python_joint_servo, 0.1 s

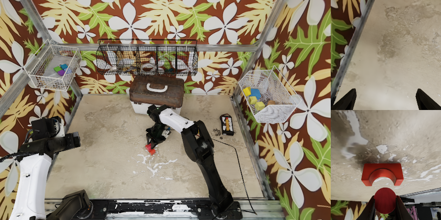R joints 36 132 109 -70 -29 85, 302 22 62, -34 37 -86, -76 -65 2, 28. L joints 18 57 57 -55 1 1, 245 385 213, 53 16 -83, 30 -95 0, 82. Camera -108 -60 898, 62 0 -78, 0 -100 0
right.servo_j([0.623, 2.312, 1.907, -1.214, -0.504, 1.485])
right.gripper.move(0.028)
left.servo_j([0.321, 0.992, 0.990, -0.964, 0.024, 0.013])
left.gripper.move(0.082)

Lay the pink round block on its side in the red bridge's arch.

right.servo_j([0.624, 2.323, 1.880, -1.162, -0.496, 1.487])
right.gripper.move(0.000)
